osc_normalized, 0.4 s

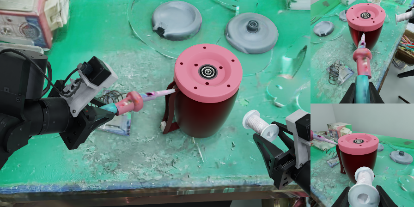R 369 -194 172, 82 54 -17, 55 -84 -1, 41. L 383 105 224, 45 -65 -62, -83 -56 -2, 21. Camera -2 3 855, 54 2 -84, 1 -100 -1

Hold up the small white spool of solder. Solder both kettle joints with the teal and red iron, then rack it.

[0.000, 0.000, 0.000, 0.000, 0.000, 0.000, 1.00, 0.000, -0.006, 0.003, 0.000, 0.000, 0.000, 1.00]
